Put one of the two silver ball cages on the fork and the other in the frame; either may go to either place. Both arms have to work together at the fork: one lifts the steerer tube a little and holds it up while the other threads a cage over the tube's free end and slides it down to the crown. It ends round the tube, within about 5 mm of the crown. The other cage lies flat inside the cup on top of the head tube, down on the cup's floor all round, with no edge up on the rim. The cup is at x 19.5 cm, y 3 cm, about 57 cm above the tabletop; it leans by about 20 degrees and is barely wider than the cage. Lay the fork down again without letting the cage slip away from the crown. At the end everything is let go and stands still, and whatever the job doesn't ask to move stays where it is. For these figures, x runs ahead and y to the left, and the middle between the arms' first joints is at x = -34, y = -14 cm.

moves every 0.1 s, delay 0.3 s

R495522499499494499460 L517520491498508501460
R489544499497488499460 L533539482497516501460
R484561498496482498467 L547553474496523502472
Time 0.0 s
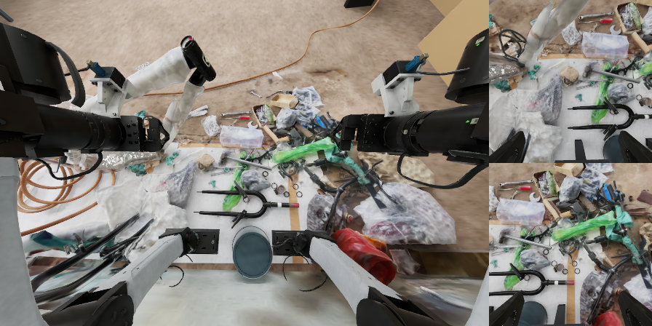C569 R565573296499588548600501500095 L439574296500588547600500500095

R481560502499479498488 L548551475499525502493
R479557506502477498494 L548548480501525502500
R479555507503476498500 L547550482501524502500
R479555508503475498500 L547551483501524502500
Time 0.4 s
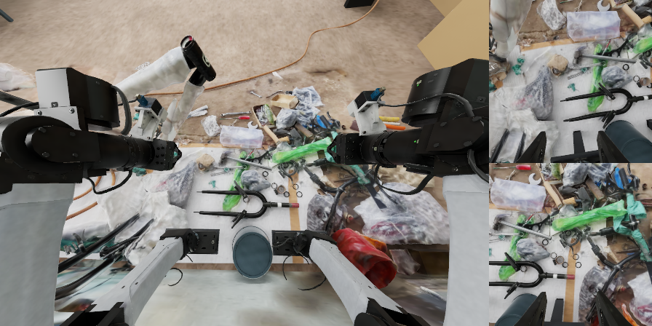C569 R563589294496592540600501508047 L450588289508592539599499483051

R479556509503475498500 L547551483501523501500
R479557508503475499500 L547550484501522501500
R479558508503476499500 L549550484501521500500
R479560508502476499500 L550551484500521499500
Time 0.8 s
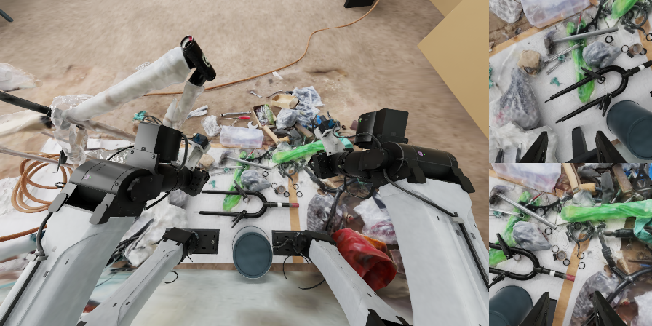C569 R558611292489594534596501528044 L467607279516594530589499454049

R478561508502475499500 L551553485500520499500
R478561508502475500500 L552554485499520498500
R478561508502476500500 L554553485500521498500
R478560508502476500500 L554552486500520497500
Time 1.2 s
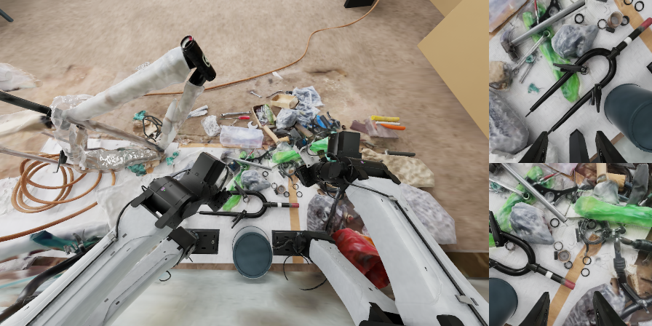C569 R553632292484595527588501548044 L482626270521596519572498430049

R478559508502476500500 L554551486500519495500
R480556508503479500500 L550548487500515494500
R482553507504481501500 L546546487500513493500
R485547506504485501500 L539542489500509493500
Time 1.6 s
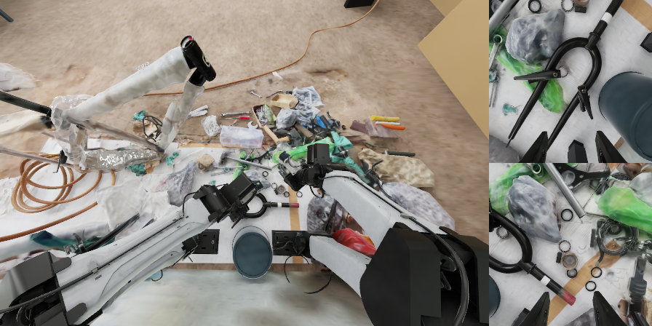C569 R548653291480596518575504566044 L496645262520598508551496414049

R488543506504487502500 L534540490500506493500
R490538506504491502500 L527537491500502494500
R491536504504493502500 L523536491501500494500
R492534502503495502500 L520535490501499495500
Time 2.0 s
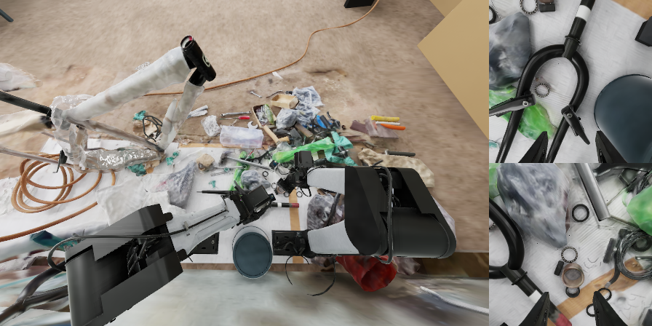C569 R544672291479597513564504577044 L507662257521598503538495407049

R492533501502496503500 L518536491501498496500
R493522500502497503500 L514523496501498496500
R493510500502497503500 L510511501501497496500
R493501502502497503500 L509500504502497496500
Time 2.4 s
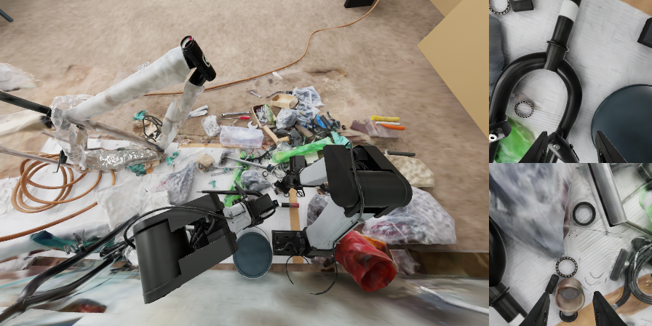C569 R544684292478597513561502580044 L513675252523597502534493406049

R493500498500497503500 L505499503501498497500
R493501495499497503500 L501500501
R493501494498497503500 L500501501
R494502494498498502500 L498501500
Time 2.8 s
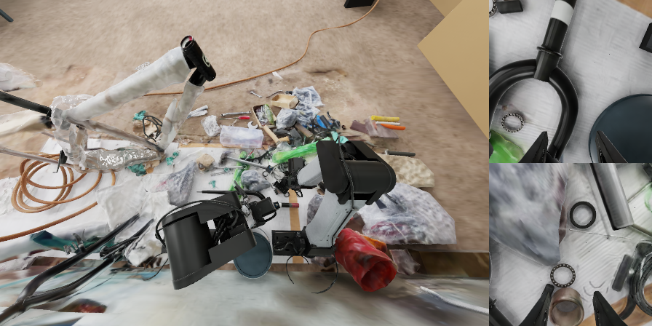C569 R544688294478596516560500580044 L516679252526597502535493407049

R496502493498498501500 L497502499
R498502494 L497502499
R499502494 L497502499
R500502494
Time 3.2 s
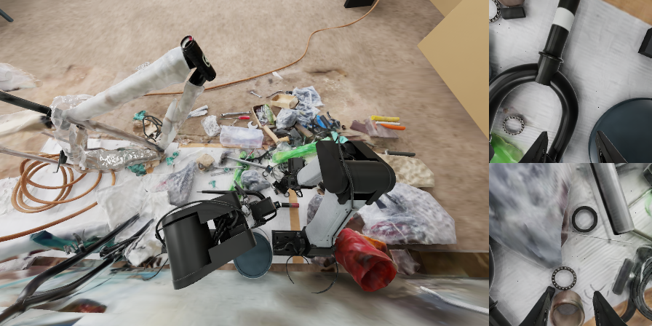C569 R542687294476596516559501581044 L516679252527596503536493407049

R500502495
R500501497
hold
hold
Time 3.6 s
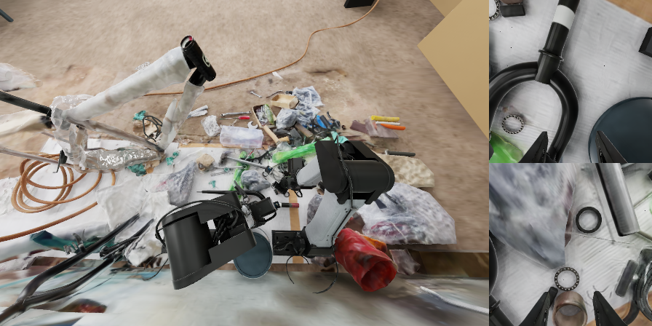C569 R542688293476596515558502581044 L516679252527596503536493407049

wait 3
R500512500501502502500 L502514500
R499522499502503503500 L503526500
R499525499502504503500 L504529500
R499517506504504503500 L510523502
R500508514507504502500 L519514505502500495500
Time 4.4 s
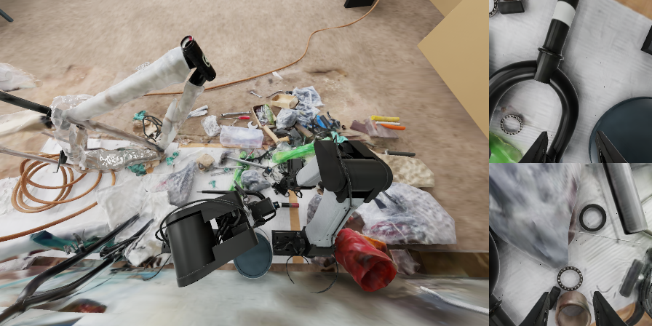C569 R542690291475596514558503582044 L515682252526597502536493407049

R500505516507503502500 L520512506503500494500
R500505513505503502500 L516511504502500495500
R501503511504503502500 L512507503502500496500
R501503510503503501500 L511505503501500497500
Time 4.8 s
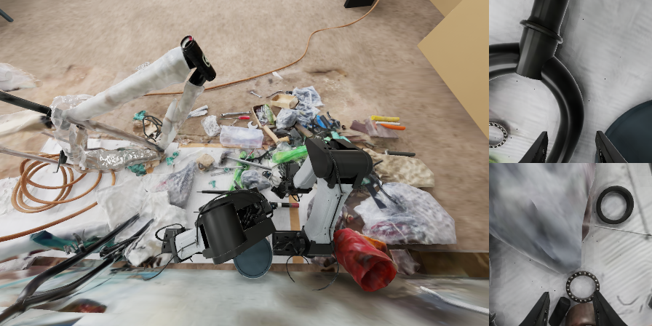C569 R541697289474596513559505581044 L514691251523597501537493407049

R501503509503503501500 L511505503501500497500
R501503508502502501500 L510506503
R502504508502503501500 L507508502
R502506508502502501500 L507508501
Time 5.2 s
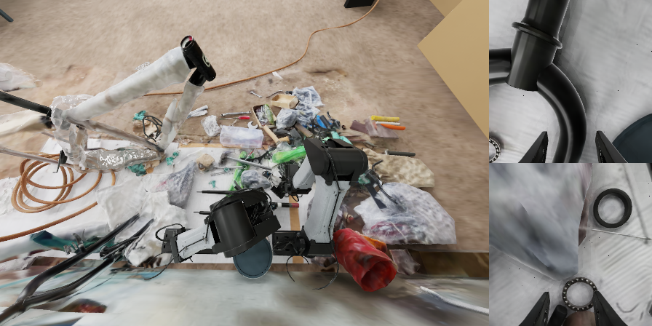C569 R541698290473595515559503581044 L515694251524597502537493407049

R502506508502502501500 L508505502
R501505508502502501500 L505503501
R502505508 L504501500
R502506508 L505501500
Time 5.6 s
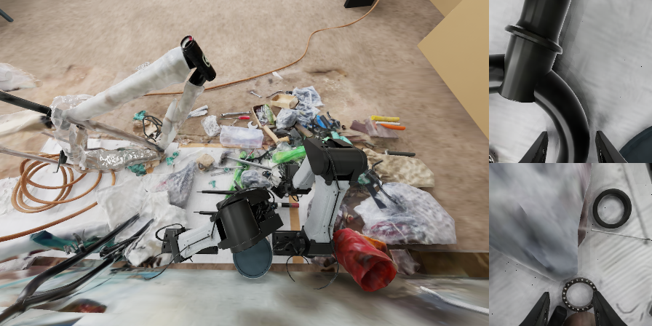C569 R541698290473595516559503581044 L516697251525597503537493407049

R502505508 L504501500
R502506508 L505501500
R502506507 L505501500
R502506507 L504501500
R502506507 L504501500
R501501506 L504501500
R501497504 L504501500
R501496506 L504501500
R501495508 L504501500
R501495510 L505501500
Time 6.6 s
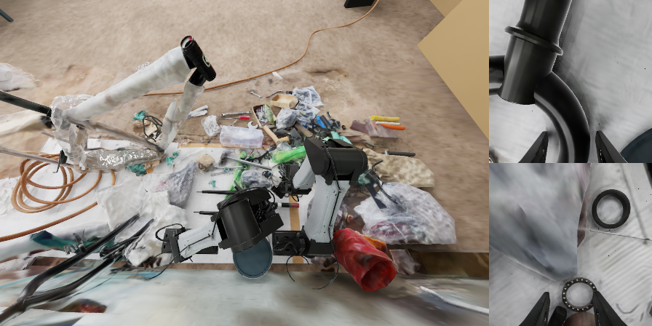C569 R541698290473595516559504580044 L516697252525597503537493407049

R501495509 L505501500
R501495509 L504501500
R501495509 L504501500
R501495510 L504501500
R501495510 L504501500
R501495509 L504501500
R501496507 L504501500
R501498503 L504501500
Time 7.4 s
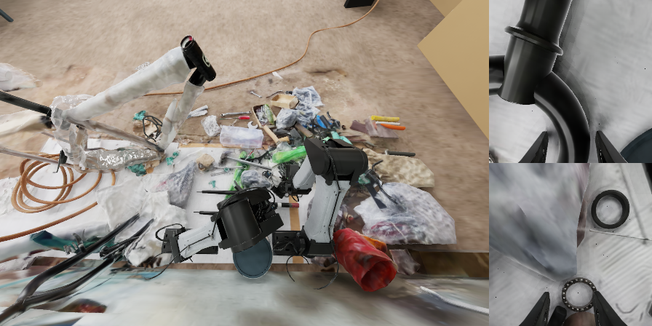C569 R541698290473595516560504580044 L516697252525597503537493407049

L504501500
L504501500
L505501500
R501502500 L505501500
